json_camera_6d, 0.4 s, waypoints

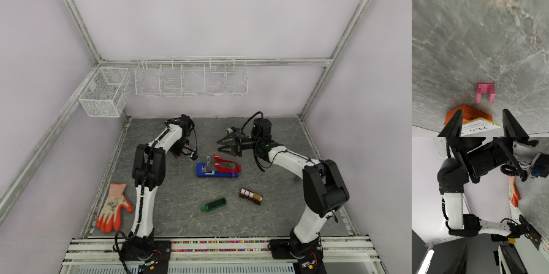R 60 38 791, -99 11 2, 10 79 60, 37. L -152 81 1006, -20 49 85, -53 67 -52, 45. Camera 881, -1 -63 -78
{"right": {"position": [0.060, 0.038, 0.791], "rotation": [-0.051, -0.601, 0.797, 0.105, 0.791, 0.603], "gripper": 0.037}, "left": {"position": [-0.152, 0.081, 1.006], "rotation": [0.825, 0.551, -0.127, -0.529, 0.674, -0.515], "gripper": 0.045}}

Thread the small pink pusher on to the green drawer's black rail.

{"right": {"position": [0.058, 0.048, 0.790], "rotation": [-0.090, -0.593, 0.800, 0.104, 0.793, 0.600], "gripper": 0.038}, "left": {"position": [-0.155, 0.085, 1.005], "rotation": [0.817, 0.563, -0.127, -0.536, 0.658, -0.528], "gripper": 0.044}}
